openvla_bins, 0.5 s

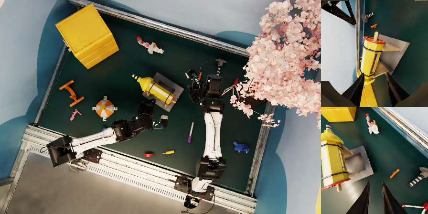R 148 -103 1260, -39 -40 83, 82 -56 12, 27. L -36 -12 1264, 47 -61 64, -9 68 73, 50. Camera 1404, 0 -13 -99

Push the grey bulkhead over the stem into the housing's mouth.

161 102 149 129 135 172 79 128 128 128 128 128 128 140
